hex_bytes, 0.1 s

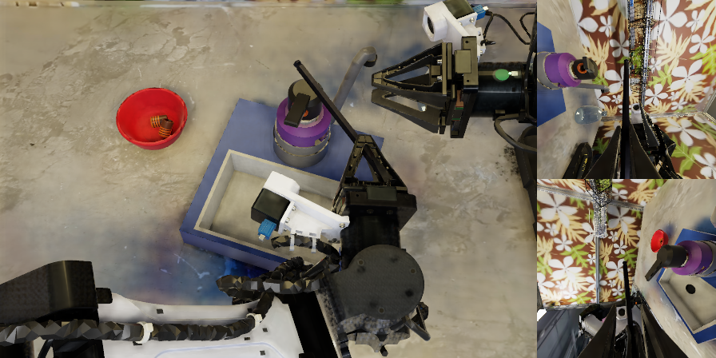R 126 448 354, -97 18 14, 19 98 9, 30. L 102 464 289, 3 -3 100, 7 -100 -4, 10. Camera 696, 0 88 48, 100 0 0

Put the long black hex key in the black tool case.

8008008008048047FAADA7F980380D7F28177D2FFF
